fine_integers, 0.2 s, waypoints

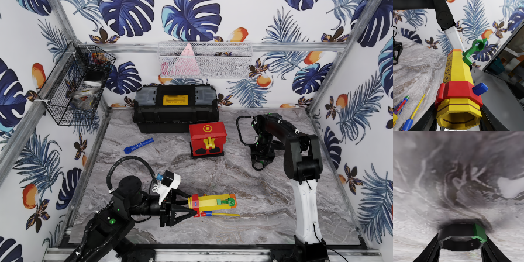R 392 -227 14, -27 2 -96, -8 -100 0, 48. L 108 73 260, 3 -99 -12, -90 -8 44, 48. Camera -122 54 900, 63 1 -78, 1 -100 0
39150,-22657,1416,-30980,1314,4311,4838,10801,7322,26007,15079,-9106,8458,4829

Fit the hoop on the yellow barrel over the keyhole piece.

39204,-22574,1422,-31015,1275,4234,463,10780,7335,25898,15066,-9161,8474,3820
